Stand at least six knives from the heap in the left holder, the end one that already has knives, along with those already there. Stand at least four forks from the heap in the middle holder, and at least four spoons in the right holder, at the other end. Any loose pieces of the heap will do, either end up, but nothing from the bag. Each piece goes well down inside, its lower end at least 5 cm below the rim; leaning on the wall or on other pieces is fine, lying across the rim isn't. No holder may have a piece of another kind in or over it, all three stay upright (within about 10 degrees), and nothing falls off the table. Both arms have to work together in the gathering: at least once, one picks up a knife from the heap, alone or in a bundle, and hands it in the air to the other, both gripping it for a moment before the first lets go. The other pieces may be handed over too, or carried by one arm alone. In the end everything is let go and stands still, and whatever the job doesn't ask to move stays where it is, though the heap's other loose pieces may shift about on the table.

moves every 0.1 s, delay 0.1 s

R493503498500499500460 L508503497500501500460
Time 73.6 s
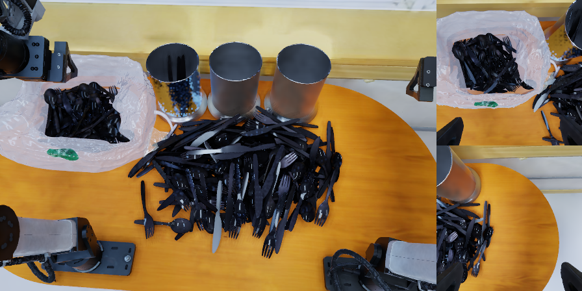C561 R594605334501589545600503491094 L419604349505588547600498492094

R486506496500498500460 L515506495499502500460
R475510493499497500460 L527510491499503500460
R469508490501497499464 L534509487501502501465
R475503491503499499473 L527504488503500500474
R476503490503500499490 L526502489503499500491
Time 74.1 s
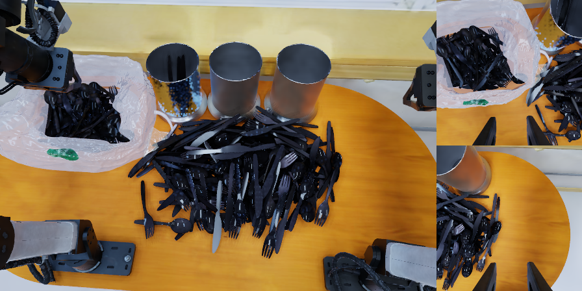C561 R584611332496591541600504500020 L431610345509591541598498482022

R475506492502501499500 L526504490503498500500
R471508491502500499500 L531508490502499500500
R470509491502500499500 L533509488502499500500
R472508491502501499500 L532508489503498500500
R473508491503501499500 L531507490503497500500
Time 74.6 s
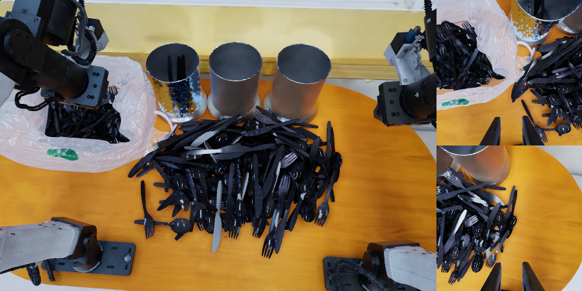C561 R570616328494592539600503508020 L445615339510592539597500475022

R473508492503502499500 L531507490503497499500
R473509492503502499500 L531508491503496499500
R473507493503502500500 L531509491503497499500
R473508493503502500500 L532510492502497499500
R472509493503502500500 L533511493502497499500
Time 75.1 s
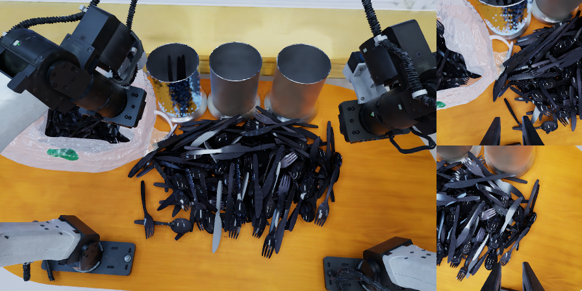C561 R556621324493593537599501515020 L460620333512592538595500469022

R473509494502502500500 L533513494501497500500
R485505498502504500500 L521510498501496500500
R488505500502504500500 L517508500501495500500
R489507500501504499500 L515507500502495500500
R486508498501502498500 L517507499501497500500
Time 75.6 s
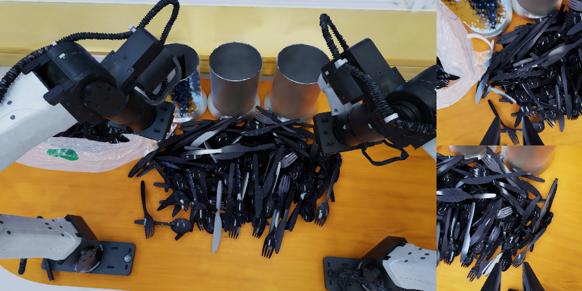C561 R547624322491592538598502518020 L470624330512592537594501467022

R488508499 L516507498
R492506500501503499500 L512506500501497500500
R497504502501503499500 L507504501502497500500
R497503502501503499500 L506504502502497500500
R497504501 L505504501501497501500
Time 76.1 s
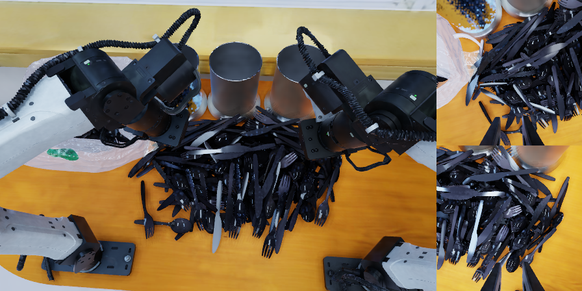C561 R542626321491592537598502519020 L475626328513592536594500466022

R495504500501501498500 L507505500
R495504500 L507505500
R496504500 L507503501501498500500
R498504501501502498500 L505501502
R501503502501503498500 L503500503502498500500
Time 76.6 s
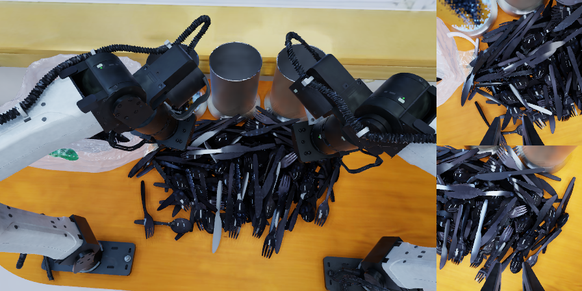C561 R539627320490592537598502521020 L478627327513593535594500465022

R503502502501503498500 L502500502502497500500
R503502502501503498500 L501500502502497500500
R503502502501502498500 L500500503502497500500
R503502502 L499500503502497501500
R503501501 L499501503
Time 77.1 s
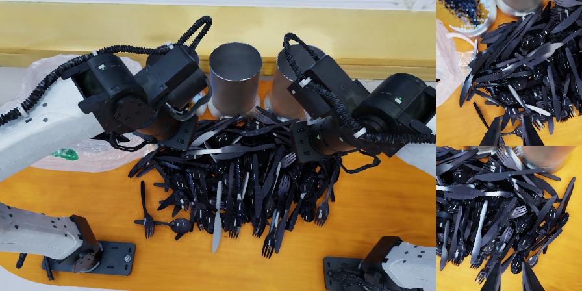C561 R540627320491592537598501519020 L478627327513592536594500466022

hold
hold
hold
hold
hold
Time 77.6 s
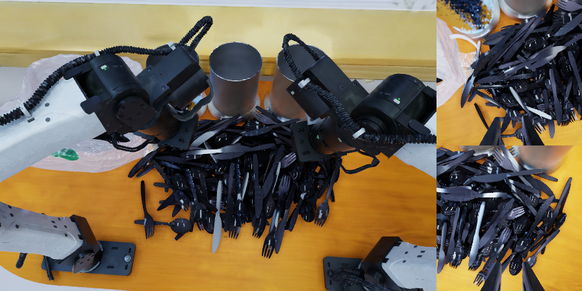C561 R540627321493592538598500518020 L478627328511592538595501468022

hold
R505496505499501500506
R509491511498503500506
R517488521497504500505
R524484529497505501500
R522486524497502501500
R521492523495500501500
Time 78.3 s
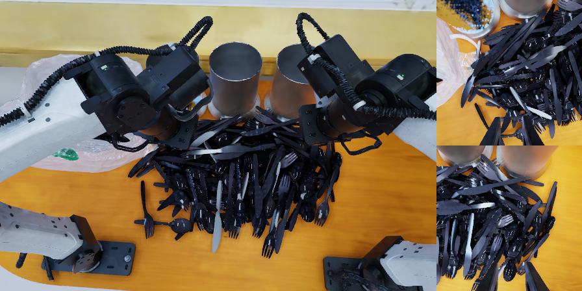C561 R548625330498593538600499507026 L478627328511592538595501468022

R520497523494499502500
R523499528494500502500
R514498519496498502500
R512502519497498503500
R513506522497499504500
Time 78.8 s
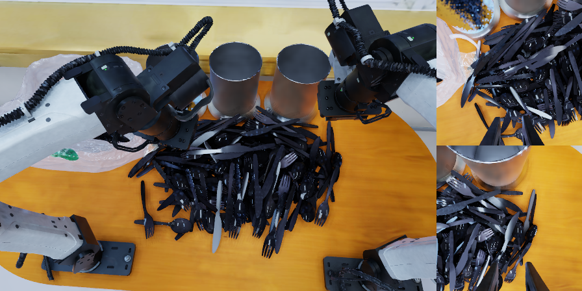C561 R556628339502595531600498501026 L478627328511592538595502468022

R519509530497502504500
R512504526500500504500
R508507525501499504500
R508511526501500505500
R513521530500502504500
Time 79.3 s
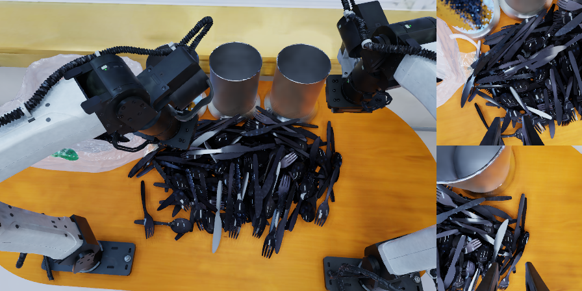C561 R564634347504596526600497494026 L478627328511592538595502468022

R509517524500501504500
R506521520500501504500
R505527518499501504500
R508535518498503504500
R506529515498502504500
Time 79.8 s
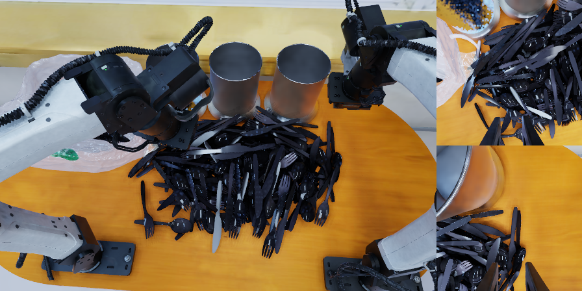C561 R569645354506597523599497488026 L478627328511592538595502468022

R503524513499502504500
R501519512500502505500
R501521510500502504500
R502522507499503504500
R501518506499503504500
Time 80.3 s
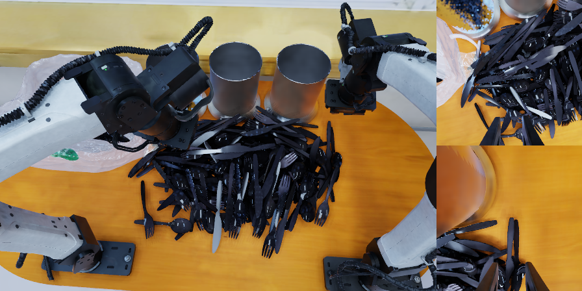C561 R571654357506598520599497486026 L478627328511592538595502468022

R500511506500503504500
R500509505500503504500
R501509503500502504500
R501511502499502504500
R501512502498502504500
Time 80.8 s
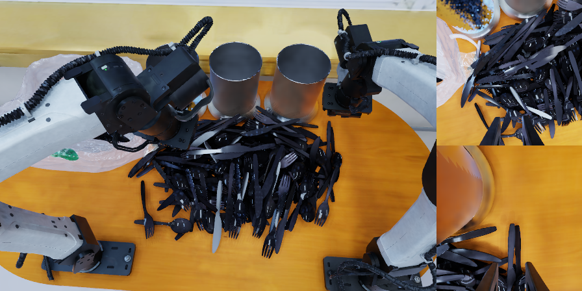C561 R571658358506598521599497484026 L478627328511592538595502468022

R501512502498503504500
R500510502499503504500
R500507501499502504500
R500505501499502504500
R500504501499501504500
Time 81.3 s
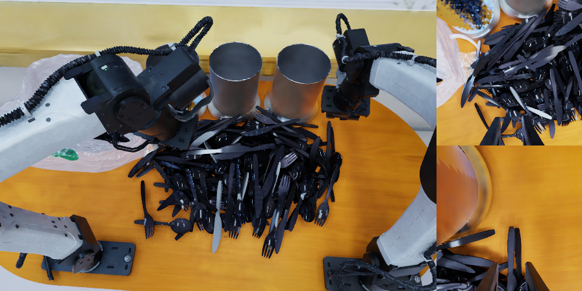C561 R571660359507598520598497482026 L478627328511592538595502468022

R500504500499501504500
R500503500499501504500
R500503500499501504500
R500503500499501503500
R499502500
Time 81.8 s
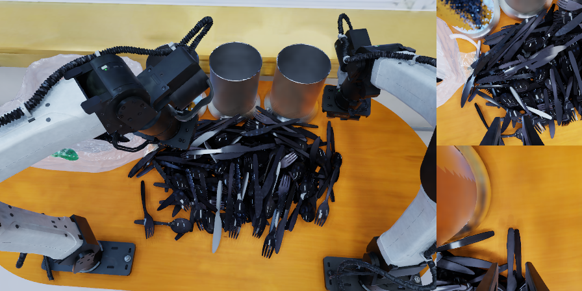C561 R572661359505598520598499481026 L478627328511592538595502468022

R498501500
hold
hold
hold
hold
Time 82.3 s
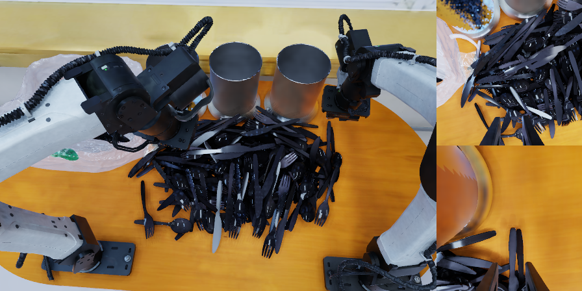C561 R571661359504598519598500481026 L478627328511592538595502468022

R501505500
R501511501
R502519501
R502523501
R502523503
R501519504
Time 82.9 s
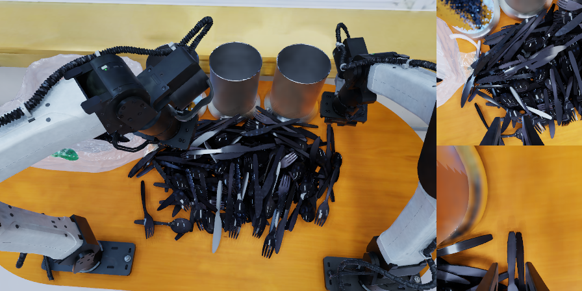C561 R572668358504598517598500481026 L478627328511592538595502468022

R501512506
R500509505
R500508504
R500508502
R500508501
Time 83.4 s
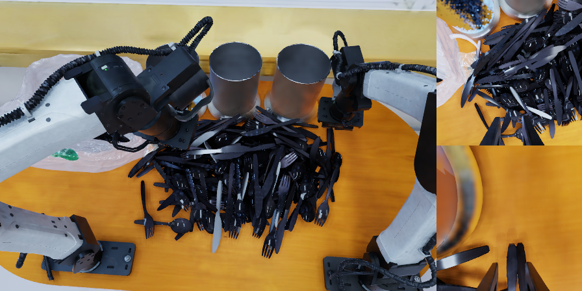C561 R572673359504598519598500480026 L478627328511592537595502468022

R500508502
R501508502
R501508501
R501506501
R500504501
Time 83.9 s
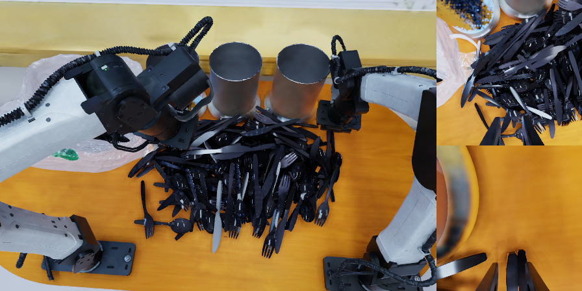C561 R572676359504598519598500480026 L478627328511592537595502468022

R500502501
R500502500
R501502499
R500502499
R501501499
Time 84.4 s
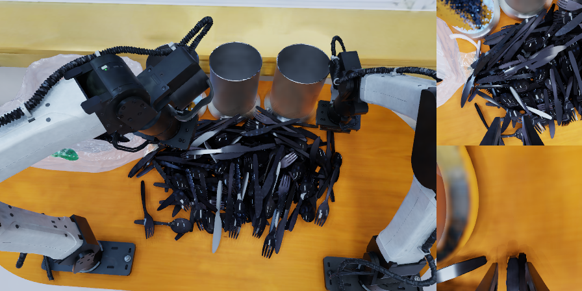C561 R572676359504598520598500480026 L478627328511592537595502468022

R500501499
R500501499500500500474
R500501499500500500474
R499501499500500500489
R499501499499500500490
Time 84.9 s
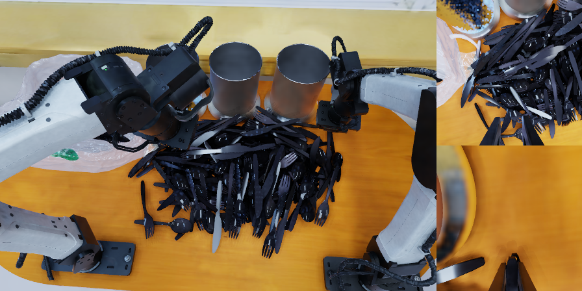C561 R572676360504598520598500480011 L478627328511592537595502468022

R499501499499500500490
R499500499499500500490
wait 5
R500495499 L502498500501499497535
R499490498 L504496501503498495535
R499479495500502502490 L508492502506495491520
R498468492499504503490 L512486503510492487500
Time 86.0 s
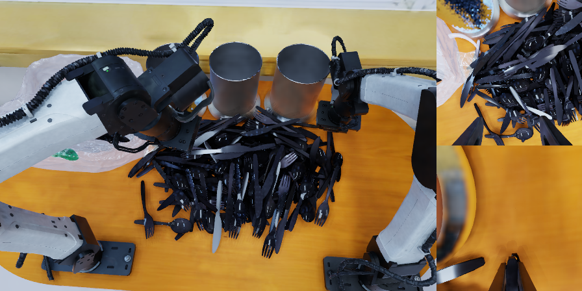C561 R572676359504598519598500480011 L479629328512592537595501468056

R497455491498509507490 L514479505514489482500
R494443492499513510490 L514473509517486479500
R493434494500517512490 L513471512518484478500
R494433492499519513490 L514470514519483477500
R496448490498516511490 L510475513515485482500
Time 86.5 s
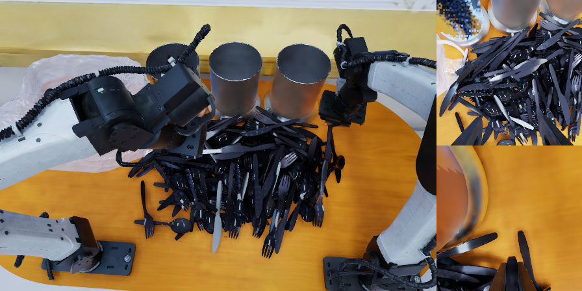C561 R569661358495599514593510465011 L486625327524582551596486476056

R495450488497516511490 L509473514515485481500
R492448486496517512490 L510471514516484480500
R494453490498514510490 L507474512514487482500
R492449492499515511490 L508471512515486481500
R490447489497517512490 L508469513516485479500
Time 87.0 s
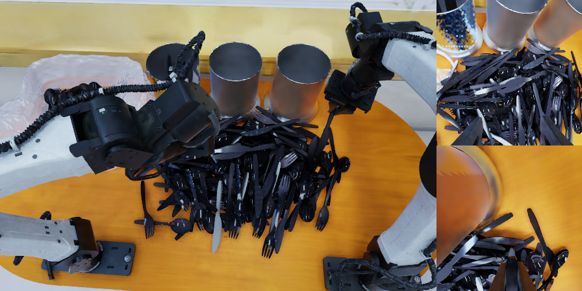C561 R566649357485598510584518450011 L490622328530572563595475484056

R492453491498514510490 L506471511515487482500
R489452492498515511490 L506470512515486480500
R487453490495517512490 L507467513516484478500
R490459491496514510490 L505469511514486480500
R486459494496515511490 L505468511515486479500
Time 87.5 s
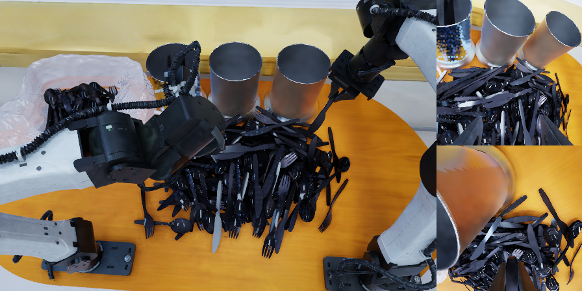C561 R562634358476596513573527437011 L494619329533560573592463488056

R483464492492517512490 L506467512516485478500
R485470493493514510490 L503470510514487481500
R481467494494515511490 L505467510514486479500
R477465493493516512490 L505467511515485477500
R479470495494512510490 L504473509513487481500
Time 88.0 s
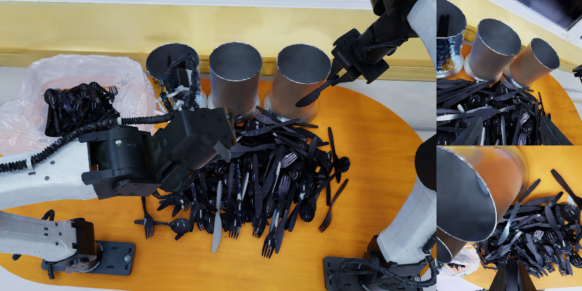C561 R557623359467594513557531423011 L498613331534543583586449491056

R473470496494513511490 L505474509513486480500
R469471495492515512490 L506473510514485479500
R474476495494513511490 L504477508512487482500
R468480495494514512490 L504477508512486482500
R466486494493515512490 L504475508512486481500
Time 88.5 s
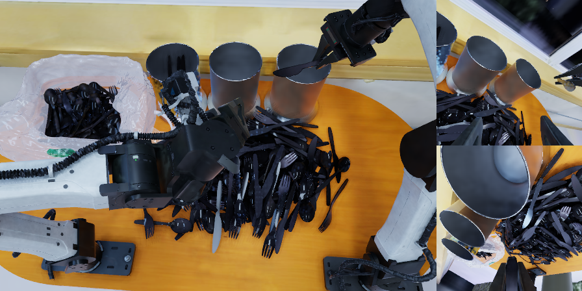C561 R547616361458590514540533415011 L502609332532527591577437492056

R467487497495513511490 L503477507511487482500
R468492500498510508490 L501480506509489485500
R474497503500507506490 L498481505508490487500
R477501503501505504490 L498483504507491490500
R480500503502503504490 L497487503507492492500
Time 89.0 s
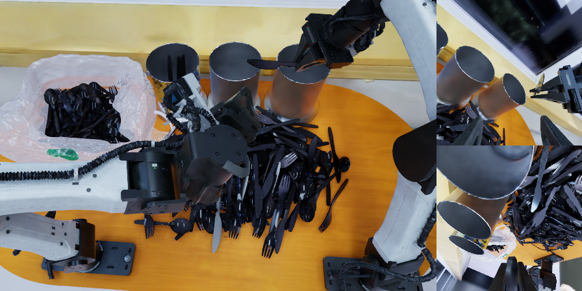C561 R536617359454588512529527408011 L505604333526514595567426492056

R484497503503503503490 L497489503506493494500
R489493503504502503490 L496491503504494495500
R491493502504502503490 L496491502503495496500
R492494501504501502490 L496492502503496497500
R491496500504501502490 L497493502503496497500
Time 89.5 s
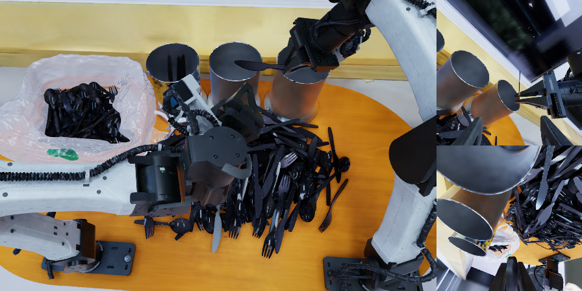C561 R532619360453587512526527407011 L506602334524509597564423491056

R490494500505500502490 L498494502503496497500
R490494500505500502490 L498495502503495498500
R493489500506500502490 L497496501502496498500
R496487500506501502490 L496496501502496499500
R498486499505501501490 L495496501502497499500
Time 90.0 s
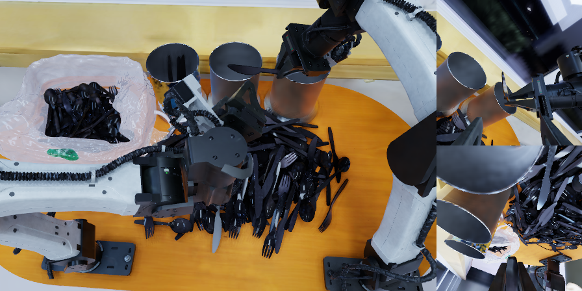C561 R529622360452587511526526407011 L506602334523507597562422491056

R499486499505500501490 L495497501501497499500
R499486498505500501490 L496498501
R499485498505500501490 L498498500
R500486498505500501490 L499498500
R500487499505500501490
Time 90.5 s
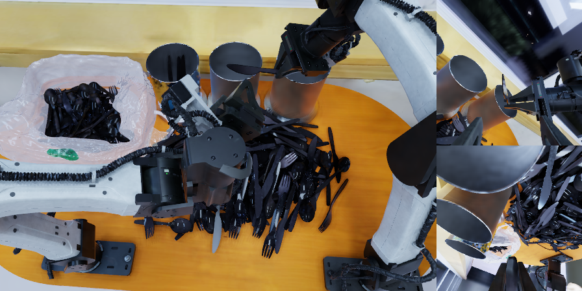C561 R529621360452587512526527407011 L505601334520506598562422492056

R501489499504500501490
R501494500
hold
R501502502
R501502502
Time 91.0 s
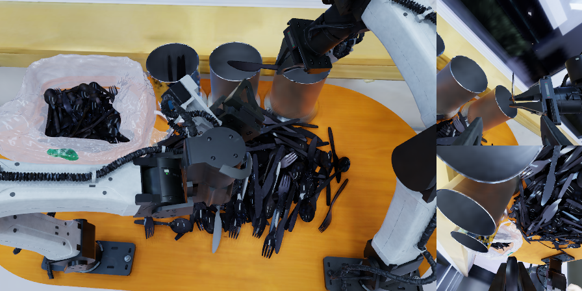C561 R529618360451586515526531409011 L505601334520506598562422492056

R500502502
R500502501
R500502502
R500502501
R500502501
R500502501
R500502501
R500502501
R500502501
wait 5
L502501510
L504501520
L506501527
L506502528500500501500
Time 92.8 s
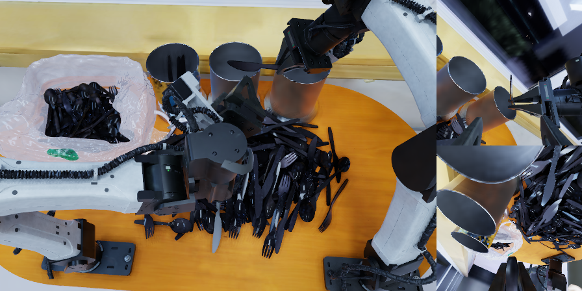C561 R529618360451586515526531409011 L506601338519506598562422493056

L507500523
L507498518
L506497516
L505497514
L505497513
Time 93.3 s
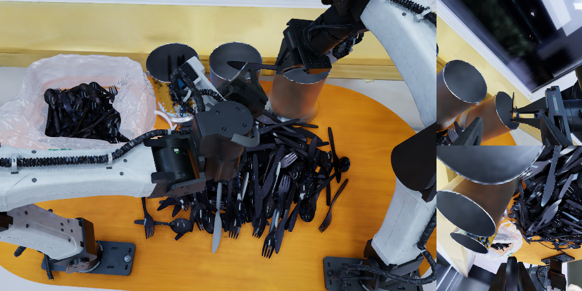C561 R529618360451586515526531408011 L507602345518507598563422494056

L504497513
L504497513
L503497511
L503497508
L502497506
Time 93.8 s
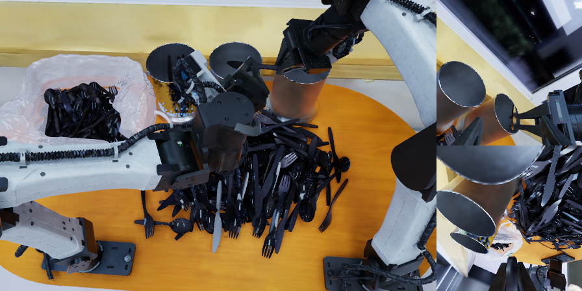C561 R529618360451586515526531408011 L508602348519508598563422494056

L501497505
L501497505
L501497505
L501498504
L501498502
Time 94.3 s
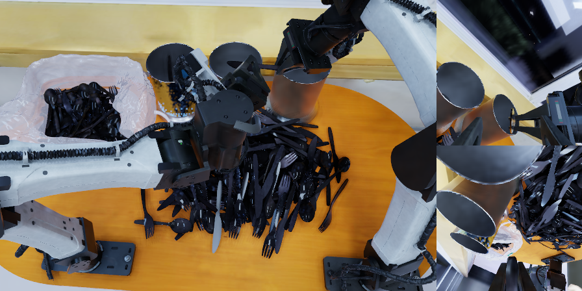C561 R529618360451586515526531408011 L508602349519506598562422493056

hold
hold
hold
L499501500500500501495
L500501500500500501495
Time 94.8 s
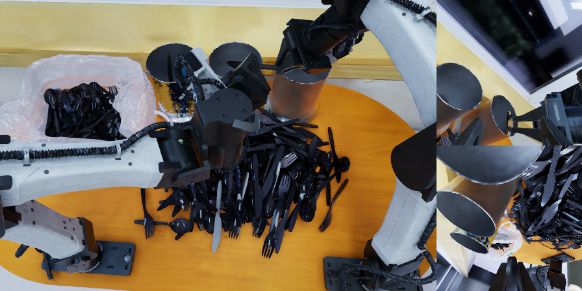C561 R529618360451586515526531408011 L509601349520506598562422492055

L500501500500500500494
L499501500500500500494
L499501500500500500494
L500501500500500500494
L500501500500500500494
